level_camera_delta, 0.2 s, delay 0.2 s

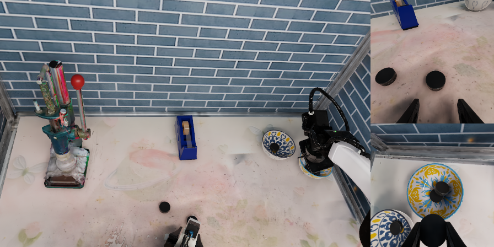R 539 773 538, 46 81 35, 30 22 -93, 33. L 135 859 300, 32 40 86, 93 1 -36, 52. Camera 888, 11 77 63, 99 -14 0

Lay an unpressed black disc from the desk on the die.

R500500500500500500487 L504506519500500500499
